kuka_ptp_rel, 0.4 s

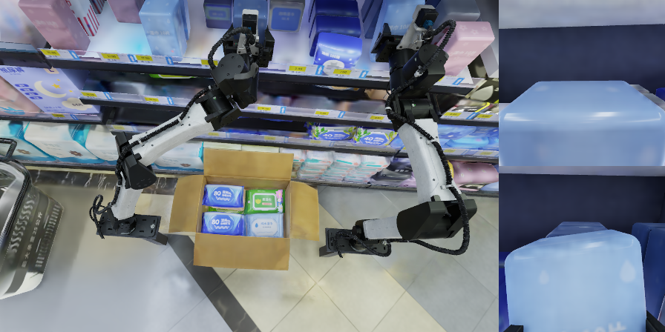R joints 7 83 85 6 8 -2, 469 -366 493, 99 -1 13, -2 -100 2, 72. L joints -57 123 130 13 -56 18, 420 9 501, 98 1 19, 1 -100 -2, 73. Camera -149 -21 966, 39 1 -92, 7 -100 2

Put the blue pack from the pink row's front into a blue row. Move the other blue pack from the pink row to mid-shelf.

R: PTP_REL {A1 -0.19, A2 2.58, A3 0.93, A4 -0.09, A5 0.12, A6 0.13}
R: GRIP(62.1)
L: PTP_REL {A1 0.04, A2 0.18, A3 0.49, A4 -0.22, A5 0.01, A6 0.02}
L: GRIP(61.0)
